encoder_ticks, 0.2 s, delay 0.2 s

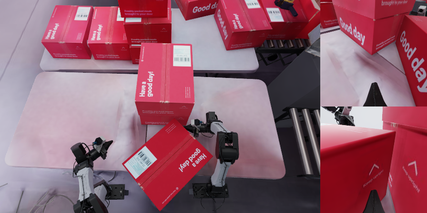R joints -4 121 68 -35 -83 -87, 364 -162 105, 6 99 -12, 100 -7 -3, 0. L joints 28 60 25 -14 66 43, 263 276 160, 67 -68 -31, -70 -71 5, 0. Camera -17 0 1248, 42 -1 -91, -1 -100 1
2007,3427,2821,1647,1103,1059,0,2368,2729,2328,1891,2798,2538,0

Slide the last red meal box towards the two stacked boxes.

1894,3287,2734,1525,1232,1008,0,2367,2800,2339,1703,2906,2749,0
